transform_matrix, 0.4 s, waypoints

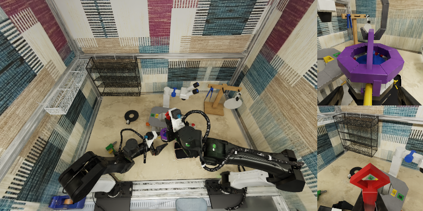R 226 8 363, 88 43 -21, 44 -90 -1, 14. L 218 33 178, 43 -90 -4, -90 -43 2, 73. Camera -112 56 884, 63 -1 -77, -3 -100 -1
right matrix: 0.197 0.437 0.878 0.226 0.087 -0.900 0.428 0.008 0.977 -0.008 -0.215 0.363; gripper: 0.014
left matrix: 0.032 -0.903 0.428 0.218 -0.025 -0.429 -0.903 0.033 0.999 0.018 -0.036 0.178; gripper: 0.073

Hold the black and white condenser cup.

right matrix: 0.197 0.437 0.878 0.226 0.087 -0.899 0.429 0.008 0.977 -0.008 -0.215 0.362; gripper: 0.000
left matrix: 0.002 -0.903 0.429 0.227 0.001 -0.429 -0.903 0.018 1.000 0.002 0.000 0.189; gripper: 0.072
